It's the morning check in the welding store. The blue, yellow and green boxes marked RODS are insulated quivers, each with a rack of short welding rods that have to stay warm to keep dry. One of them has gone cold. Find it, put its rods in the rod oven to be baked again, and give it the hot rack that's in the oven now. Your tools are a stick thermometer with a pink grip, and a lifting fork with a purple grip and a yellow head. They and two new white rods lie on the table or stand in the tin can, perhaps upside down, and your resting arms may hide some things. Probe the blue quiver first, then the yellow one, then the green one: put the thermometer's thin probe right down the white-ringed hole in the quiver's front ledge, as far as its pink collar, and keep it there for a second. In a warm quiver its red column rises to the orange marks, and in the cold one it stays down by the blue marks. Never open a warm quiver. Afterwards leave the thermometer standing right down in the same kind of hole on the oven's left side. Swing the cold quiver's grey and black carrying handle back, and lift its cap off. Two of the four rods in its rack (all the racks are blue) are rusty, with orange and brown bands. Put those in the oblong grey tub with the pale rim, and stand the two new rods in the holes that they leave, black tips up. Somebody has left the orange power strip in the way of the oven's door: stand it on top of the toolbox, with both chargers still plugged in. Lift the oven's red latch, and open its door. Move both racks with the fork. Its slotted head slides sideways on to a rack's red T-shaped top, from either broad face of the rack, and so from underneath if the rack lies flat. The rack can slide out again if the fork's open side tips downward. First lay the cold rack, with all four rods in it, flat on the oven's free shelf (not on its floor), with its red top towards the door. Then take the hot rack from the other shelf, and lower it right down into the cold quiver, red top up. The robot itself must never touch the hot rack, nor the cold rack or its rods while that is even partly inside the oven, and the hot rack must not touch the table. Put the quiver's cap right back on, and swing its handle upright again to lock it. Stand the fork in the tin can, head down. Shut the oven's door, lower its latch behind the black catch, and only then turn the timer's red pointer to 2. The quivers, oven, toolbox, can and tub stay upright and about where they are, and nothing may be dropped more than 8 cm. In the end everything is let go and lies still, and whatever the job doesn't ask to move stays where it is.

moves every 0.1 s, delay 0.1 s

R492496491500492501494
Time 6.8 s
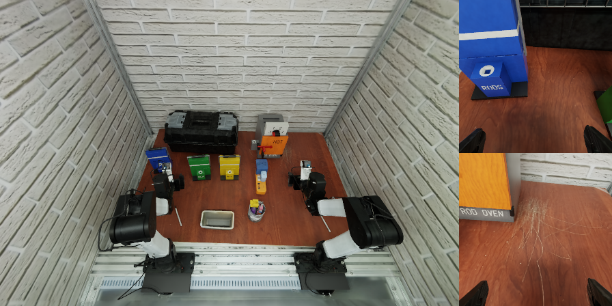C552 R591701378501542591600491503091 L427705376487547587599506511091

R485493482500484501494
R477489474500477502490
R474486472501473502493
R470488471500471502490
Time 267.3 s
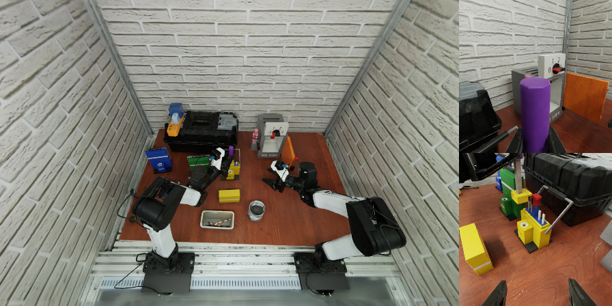C552 R544686366419531549550495586056 L504665381568487572573500432020

R497499497498496504500
R498500497499497503500
R498501497498497502500
R499502497498497502500
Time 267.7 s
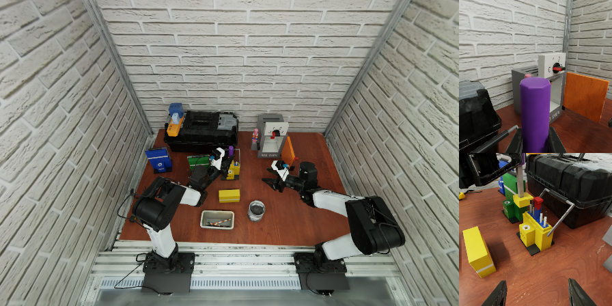C552 R544686366417529548549497587056 L504666381568488572573500432020

R499501498
hold
hold
hold
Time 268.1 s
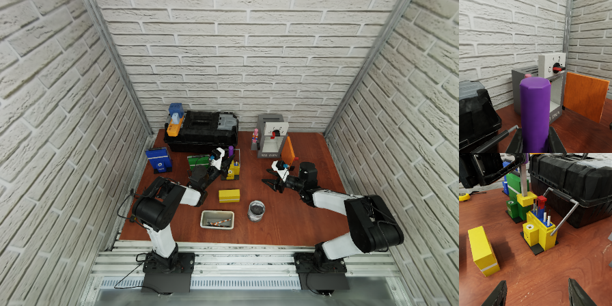C552 R543686365416529545547500588056 L504666381568488572573500432020

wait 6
L500501503
L499502506
L499503508
L500503510
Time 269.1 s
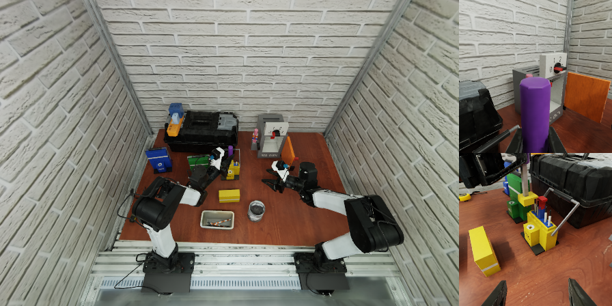C552 R543686365416529545547500588056 L504666382567488573573500432020

L501502507
L502500504
L503500502
L503500501
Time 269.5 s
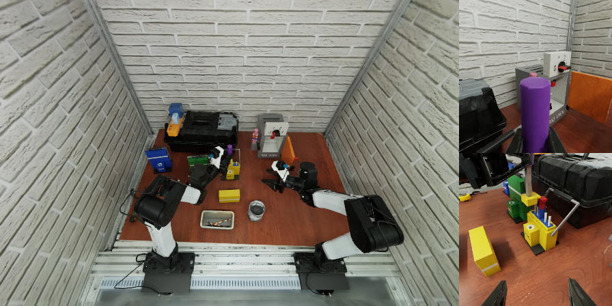C552 R543686365416529545547500588056 L503667384567488573574500433020

L503500501
L502500501
L502499501
L501498500
L501498500
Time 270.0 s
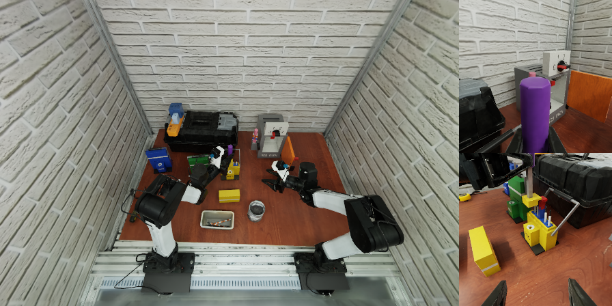C552 R543686365416529545547500588056 L503667384567489573573500432020

L500498500
L500499503
L500501506
L500503508
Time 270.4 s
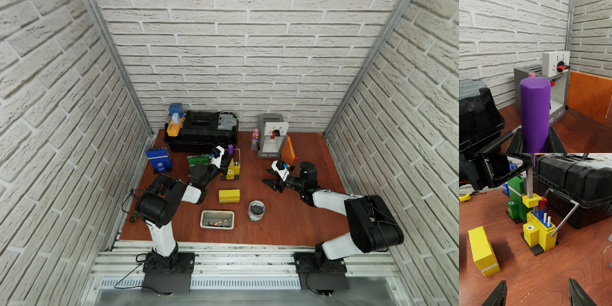C552 R543686365416529545547499588056 L504667384568488573573500432020

L499504509
L499502509
L499499510
L499498508
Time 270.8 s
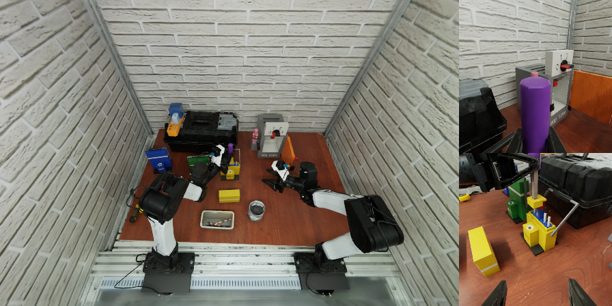C552 R543686365416529546547499588056 L504668388568488573573500432020

L499499508
L499499508
L498499511
L498499511
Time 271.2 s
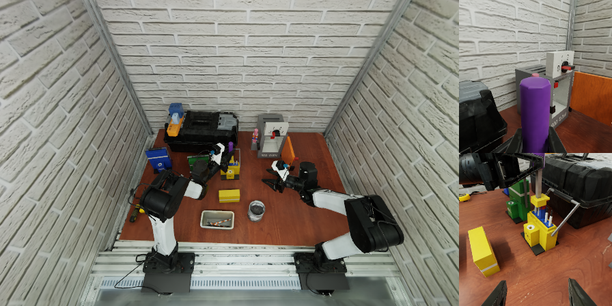C552 R543686365416529546547499588056 L504668390569487571572500431020

L498499508
L498499505
L498499503
L499499502
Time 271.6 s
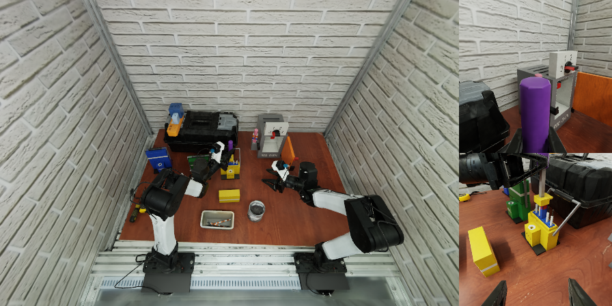C552 R543686365416529546547499588056 L504668391568488572573500431020

L498499502
L498499502
L499499502
L499499502
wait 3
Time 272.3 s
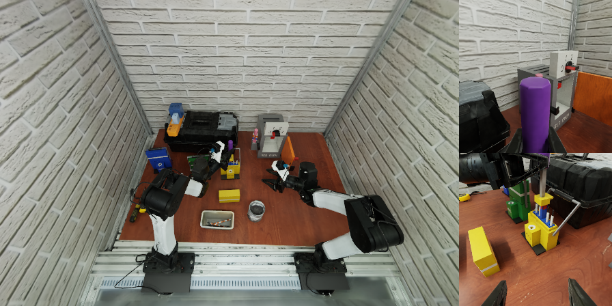C552 R543686365416529546547499588056 L504668392568488572573500431020

hold
L499499501
L499499502
L500499502
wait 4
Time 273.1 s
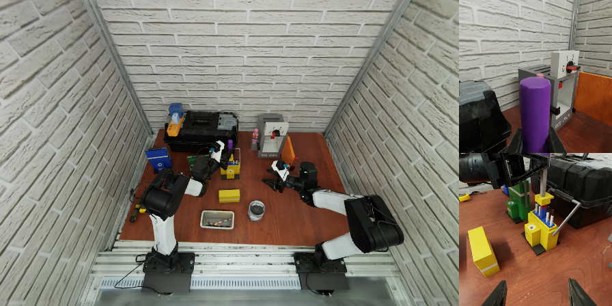C552 R543686365416529546547499588056 L504668392568488572573500431020

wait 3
L500499503500499500490
L501498505500497500490
L501499506500497500490
L501500505
L500502503
L500502501
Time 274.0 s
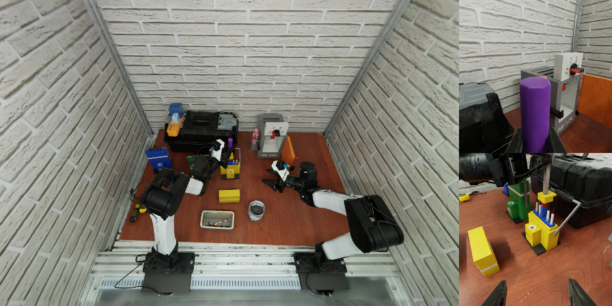C552 R543686365416529546547499588056 L504667394567487573574500433020

L501502500
L501502500
L501502500
L500502501
L499502501
L500502501
L500502500
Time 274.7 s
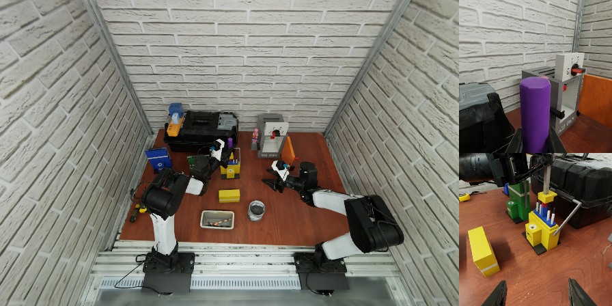C552 R543686365416529546547499588056 L503667394566487574575499433020

hold
L500502500
hold
L500496500
L500491500
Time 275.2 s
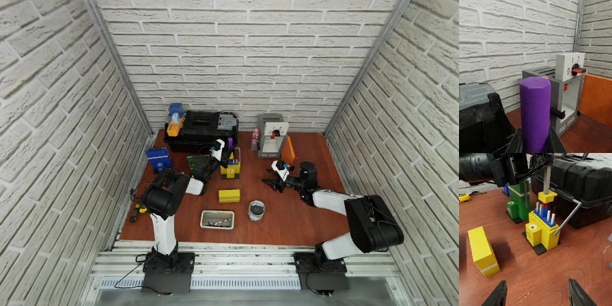C552 R543686365416529546547499588056 L504667395566488574575500434020

L500490500
L500488498
L500487497
L500487497
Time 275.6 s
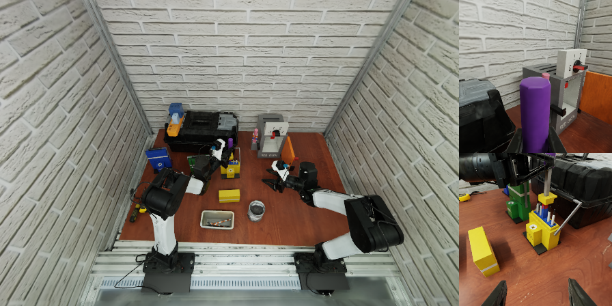C552 R543686365416529546547499588056 L504668395566490575575499434020

L499487497
L499487497
L500488497
L501489497503501499490
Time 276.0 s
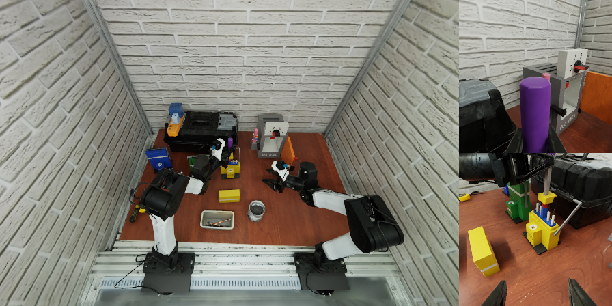C552 R543686365416529546547499588056 L503668395565491575575499434020

L501480497
L500472497
L500464498
L501461499
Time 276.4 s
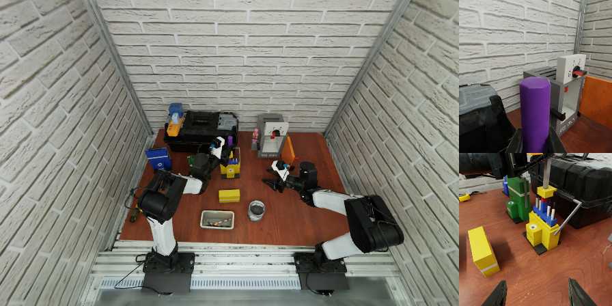C552 R543686365416529546547499588056 L503660394565489575576500434020

L502465500
L502472500
L502476501497501501490
L502476501496501501490
